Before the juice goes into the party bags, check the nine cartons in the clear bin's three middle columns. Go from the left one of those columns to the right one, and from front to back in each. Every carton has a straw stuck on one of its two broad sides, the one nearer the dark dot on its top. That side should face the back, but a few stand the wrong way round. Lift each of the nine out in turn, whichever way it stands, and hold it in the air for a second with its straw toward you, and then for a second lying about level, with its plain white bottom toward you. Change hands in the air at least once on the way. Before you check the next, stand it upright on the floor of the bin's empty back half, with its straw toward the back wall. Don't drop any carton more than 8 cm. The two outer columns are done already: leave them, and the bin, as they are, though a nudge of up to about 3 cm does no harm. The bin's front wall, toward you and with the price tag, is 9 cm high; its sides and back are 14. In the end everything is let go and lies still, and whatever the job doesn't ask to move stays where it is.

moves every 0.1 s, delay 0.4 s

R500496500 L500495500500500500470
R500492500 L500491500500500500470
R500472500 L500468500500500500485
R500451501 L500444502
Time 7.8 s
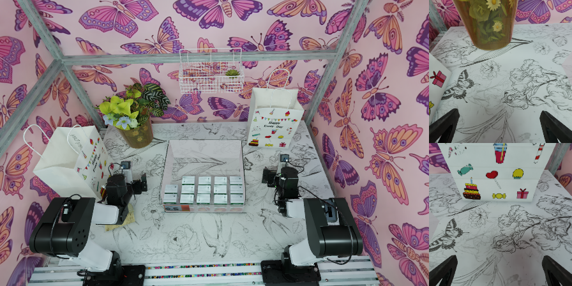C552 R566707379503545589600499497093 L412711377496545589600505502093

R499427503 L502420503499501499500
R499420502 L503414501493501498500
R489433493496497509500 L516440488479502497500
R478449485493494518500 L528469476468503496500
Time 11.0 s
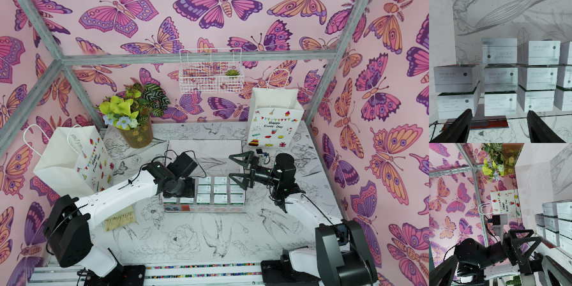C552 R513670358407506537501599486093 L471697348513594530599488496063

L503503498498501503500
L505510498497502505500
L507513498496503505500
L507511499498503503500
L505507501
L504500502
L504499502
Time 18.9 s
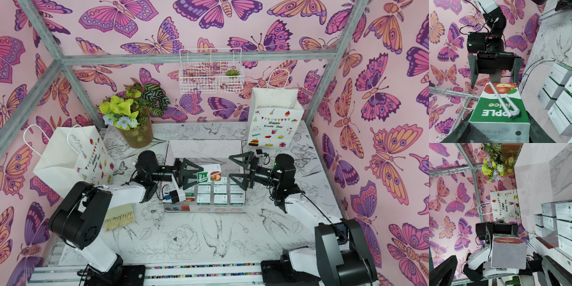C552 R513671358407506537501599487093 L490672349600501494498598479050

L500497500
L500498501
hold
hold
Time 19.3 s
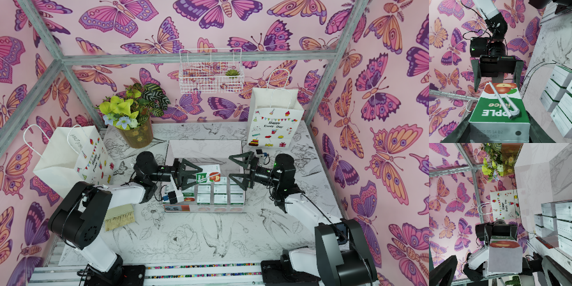C552 R513671358407506537501599487093 L489671349600499493500598482050

hold
hold
R496501498499500500495
R493501497499500500495
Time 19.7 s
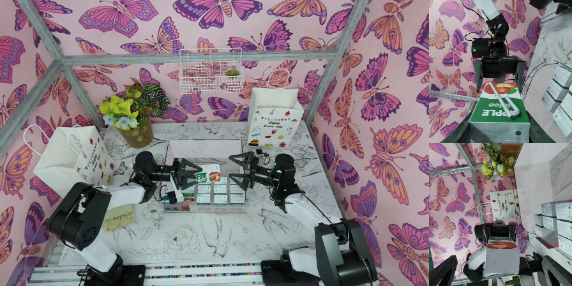C552 R513671358407506537501599487093 L489670348600499493500598483050

R480502493500500500492
R467502489500500500492
R461501487501501500492
R464500491501503501492
R478499499502505501492
R490498504501506501492
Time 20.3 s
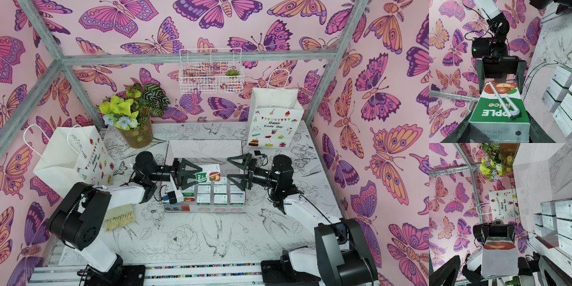C552 R509672356407507536502599485084 L489670348600499493500598483050

R498497506501505501492
R499497504501503501492
R499498502501502500492
R499499501500502500492
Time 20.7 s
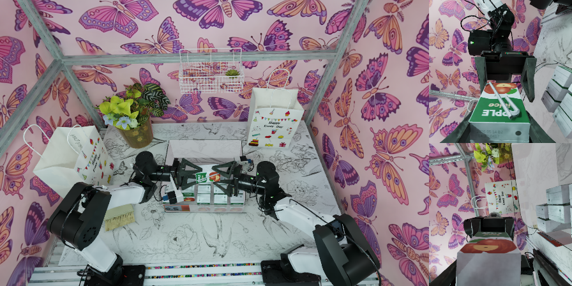C552 R498673352406508534503599486072 L489670348600499493500598482050

R499500501500501500492
R499501500499501500492
R499502500499501500492
R500503499498500499492
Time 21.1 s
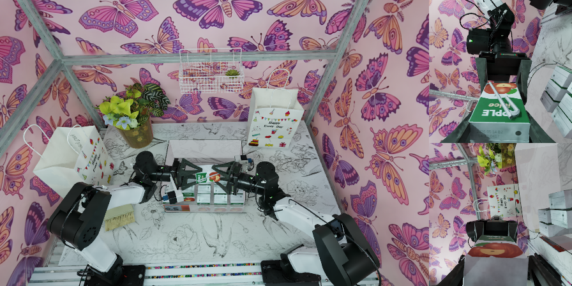C552 R498672353407506537502599487060 L489670348600499493499598481050

R500503499498500499492
R500503499498500499495
R500502499498500499506
R500502499
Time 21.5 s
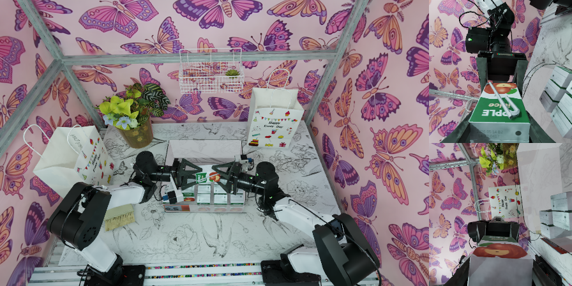C552 R498672353407506537501599488053 L489671349600500493499598481050

R500503499
R500503499
R500503500
R500503500
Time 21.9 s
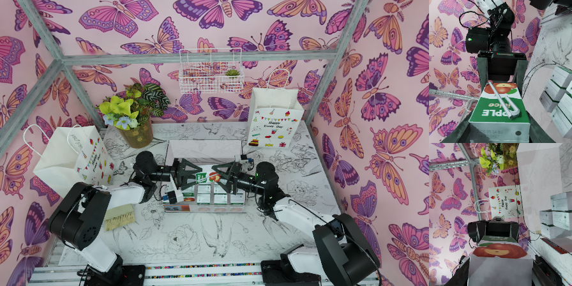C552 R498672353408506538501599488052 L489670349600499493499598481050

R500503500499500500490 L500499500502500500540
R500503500 L499499501502500500540
L487500499500500500528
R499490501505499502490 L476502498
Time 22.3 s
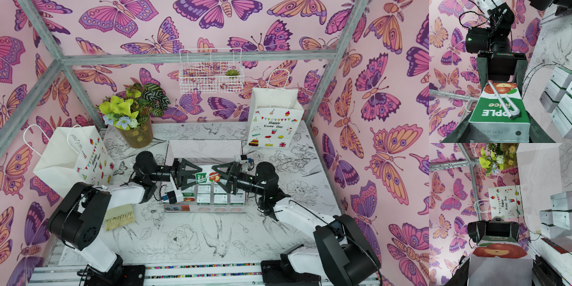C552 R498672353408506538501599488052 L489670348600499493499598480050

R499490501506499502490 L465503497497500501500
R500491501508500501490 L460504495496500502500
R500491502520502495490 L470504495492502502500
R500491503533503489490 L482506496487503502500
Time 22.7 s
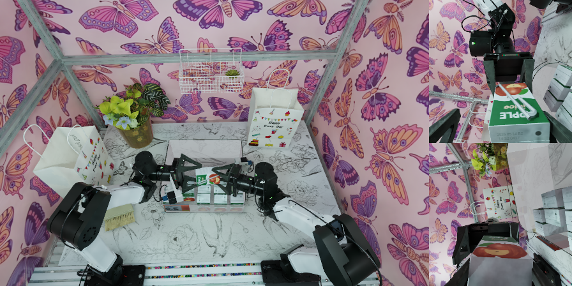C552 R498675352408510538504598482051 L487669349600498493501599486092

R498488506551505479490 L491512500469504504500
R498484508566507471490 L492516507454504506500
R499481511575508464490 L491518515437503507500
R500478513580509460490 L491518519425502508500
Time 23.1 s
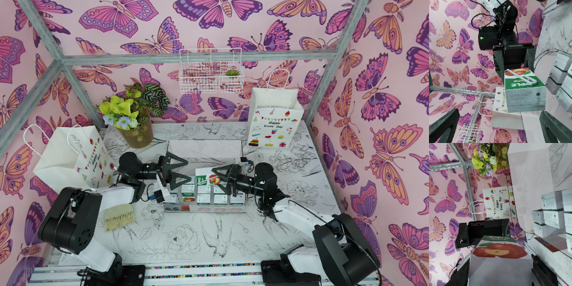C552 R498676353408511538507599488051 L478666350600497497503600491092

R502477516580510455490 L492518520418502508500
R502476517580510452490 L492518519414501507500
R503474517578510449490 L492520519411501506500
R503471518577510447490 L493522517408501506500
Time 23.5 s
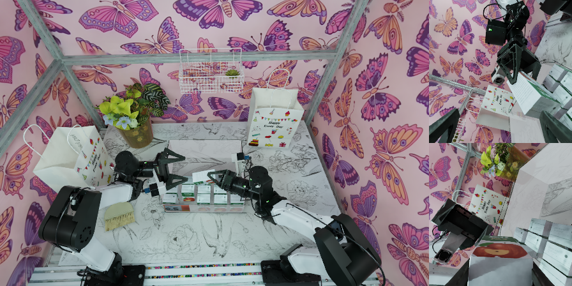C552 R496677353412514546534585539051 L475665352600497496501592462092

R503470519574510444490 L495521513408501505500
R503468519572510442490 L497519508409501504500
R503467519568510439490 L498519505409500503500
R504466517566510438490 L498518504410499502500
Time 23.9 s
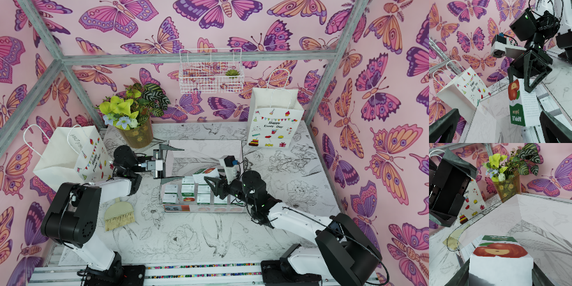C552 R495678356421518558561517577051 L473664358600498499500549413092

R504466515559509441490 L498516503411498502500
R505467513553509445490 L498515502411497501500
R505466512540508461490 L498514501413497500500
R504465511530506476490 L498513499415497500500
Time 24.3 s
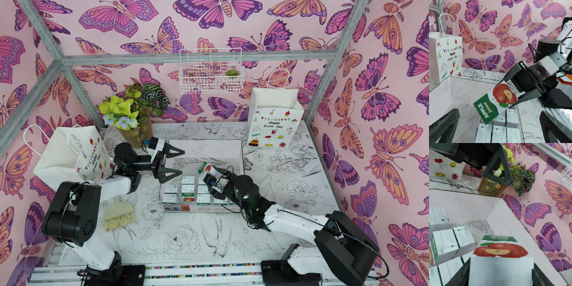C552 R494678358433521571545435562051 L472665360600498500499477403092

R503464510521505490490 L498514498427498500500
R501465509515504499490 L498515497438498500500
R499465507512503504490 L498516497455499500500
R497464506510502507490 L499516497468499500500
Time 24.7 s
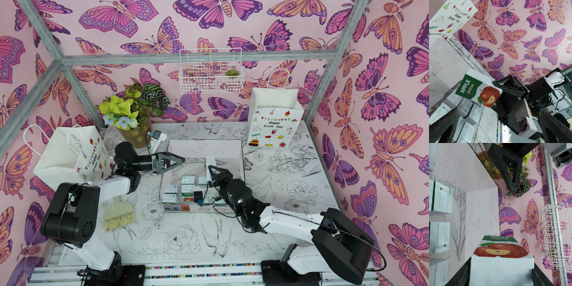C552 R494678359446523581498403526051 L472664362600498503500417444092

R496464505509501508490 L499515497478500501500
R496464505509501509490 L499514497484500501500
R497467505508501509490 L499514496488501501500
R499475503506501507490 L499514496489501501500
